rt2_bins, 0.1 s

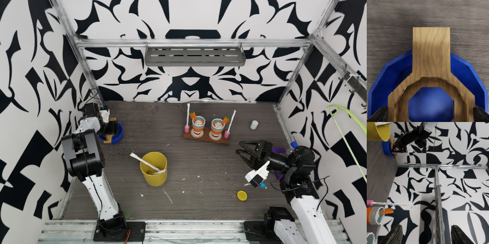R 211 -159 299, 43 90 0, -2 1 100, 51. L 470 441 64, 49 0 -87, 5 -100 3, 80. Camera -151 59 883, 64 -1 -77, -1 -100 1

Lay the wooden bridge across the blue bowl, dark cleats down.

0 128 128 128 128 128 128 110 128 128 128 128 128 128 59
